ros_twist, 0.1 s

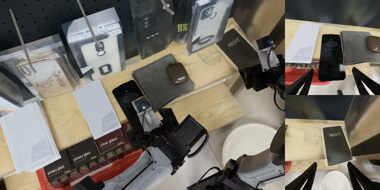R 274 -477 54, 74 -8 -67, -3 -100 8, 76. L 256 -107 45, 75 1 -66, 8 -99 7, 93. Camera 51 -4 801, 34 -15 -93, -41 -91 0

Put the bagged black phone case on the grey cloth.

right_twist: {linear: {x: 0.000, y: 0.000, z: 0.000}, angular: {x: 0.00, y: 0.00, z: 0.00}}
right_gripper: {position: 0.072}
left_twist: {linear: {x: -0.007, y: 0.004, z: -0.003}, angular: {x: 0.02, y: 0.03, z: 0.00}}
left_gripper: {position: 0.095}
